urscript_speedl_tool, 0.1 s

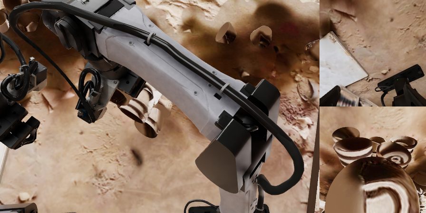R -38 498 283, 16 96 23, -86 2 50, 71. L -257 511 176, 0 100 0, 84 0 -55, 90. Camera 681, 7 91 40, 100 -7 0

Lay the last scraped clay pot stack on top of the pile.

speedl(in_tool([0.003, 0.002, 0.008, 0.00, 0.00, 0.00]), a=5) # right
rq_move(69) # right
speedl(in_tool([0.000, 0.000, 0.000, 0.00, 0.00, 0.00]), a=5) # left
rq_move(3) # left
